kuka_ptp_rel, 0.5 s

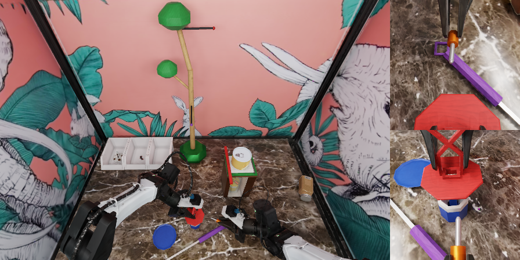R joints 25 72 19 18 -40 -24, 227 -77 96, 30 85 -44, 94 -34 -2, 11. L joints -27 102 69 -45 47 74, 256 31 110, -22 -71 -67, -96 29 0, 29. Camera -48 15 882, 70 1 -71, 0 -100 -1

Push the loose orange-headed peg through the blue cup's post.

R: PTP_REL {A1 0.13, A2 0.25, A3 -0.06, A4 0.61, A5 0.01, A6 0.26}
R: GRIP(0.0)
L: PTP_REL {A1 0.01, A2 -0.06, A3 -0.11, A4 -0.01, A5 -0.01, A6 0.10}
L: GRIP(0.0)
